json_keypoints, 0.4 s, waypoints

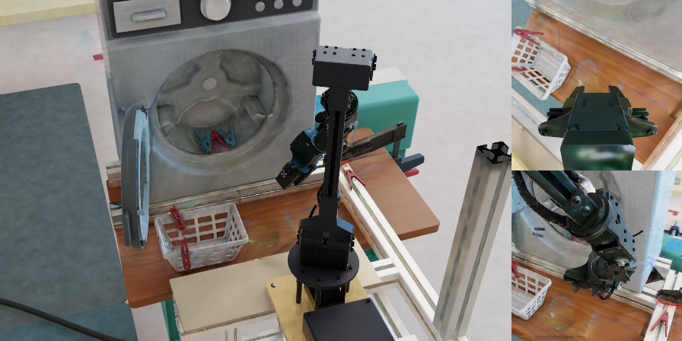R 255 -37 112, 21 47 -86, 51 -80 -31, 31. Camera -645 296 915, 74 -22 -63, -29 -96 0
{"arm": {"points": [230.1, -93.6, 215.3, 241.7, -17.0, 120.2, 267.9, -57.6, 104.3]}}

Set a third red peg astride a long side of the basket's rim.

{"arm": {"points": [274.3, -149.9, 210.0, 282.7, -102.7, 97.0, 292.5, -152.7, 88.6]}}
